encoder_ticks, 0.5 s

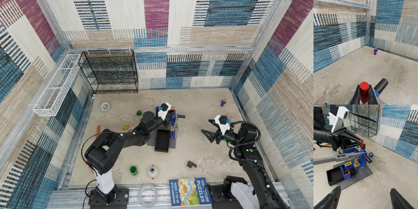R joints -10 48 27 -1 -56 -18, 275 -212 225, 66 72 -21, 73 -68 -2, 73. L joints -37 104 52 50 17 2, 385 -47 207, 58 -81 -6, -81 -59 0, 11. Camera -112 48 915, 62 0 -79, -3 -100 -2
1930,2593,2357,2041,1409,1844,73,1626,3234,2636,2611,2243,2068,11

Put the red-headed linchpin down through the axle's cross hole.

1930,2593,2357,2041,1409,1844,73,1621,3257,2622,2647,2239,2072,0
